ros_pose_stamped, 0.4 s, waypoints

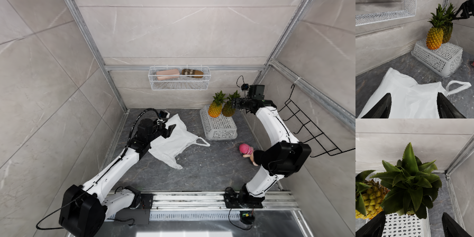R 525 -352 289, 78 -7 -62, -5 -100 6, 75. L 357 106 276, 73 -62 -28, -64 -77 1, 59. Camera -50 64 802, 65 0 -76, 0 -100 0
right_pose: {position: {x: 0.5254, y: -0.3524, z: 0.2888}, orientation: {x: 0.900, y: -0.008, z: 0.434, w: 0.037}}
right_gripper: {position: 0.0750}
left_pose: {position: {x: 0.3571, y: 0.1062, z: 0.2759}, orientation: {x: 0.754, y: -0.271, z: 0.561, w: 0.209}}
left_gripper: {position: 0.0591}

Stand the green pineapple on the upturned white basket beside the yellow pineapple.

right_pose: {position: {x: 0.4355, y: -0.3422, z: 0.3338}, orientation: {x: 0.862, y: -0.004, z: 0.506, w: 0.040}}
right_gripper: {position: 0.0752}
left_pose: {position: {x: 0.3572, y: 0.1058, z: 0.2757}, orientation: {x: 0.756, y: -0.270, z: 0.561, w: 0.204}}
left_gripper: {position: 0.0596}
